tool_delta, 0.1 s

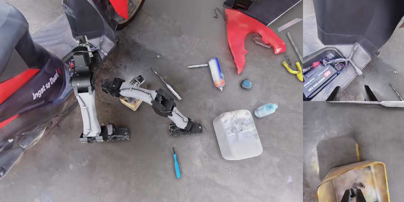R -101 1170 391, 34 87 36, 69 3 -72, 10. L -279 872 480, -8 57 82, 98 -12 17, 32. Camera 1298, 0 96 27, 100 0 0

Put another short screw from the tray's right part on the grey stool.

R502499483505496502497 L500500500500500500501
